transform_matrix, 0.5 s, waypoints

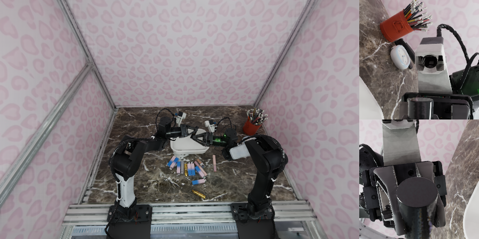R 336 -36 171, 15 99 2, 36 -3 -93, 42. L 380 -36 187, 18 -98 -9, -45 -16 88, 19. Camera -113 63 883, 63 -1 -77, -2 -100 1
right matrix: 0.922 0.355 0.154 0.336 -0.152 -0.035 0.988 -0.036 0.356 -0.934 0.022 0.171; gripper: 0.042
left matrix: 0.876 -0.447 0.182 0.380 0.119 -0.165 -0.979 -0.036 0.468 0.879 -0.091 0.187; gripper: 0.019

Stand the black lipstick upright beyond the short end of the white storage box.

right matrix: 0.919 0.361 0.160 0.341 -0.157 -0.038 0.987 -0.033 0.363 -0.932 0.022 0.174
left matrix: 0.879 -0.443 0.176 0.380 0.116 -0.159 -0.980 -0.036 0.462 0.882 -0.089 0.187; gripper: 0.000
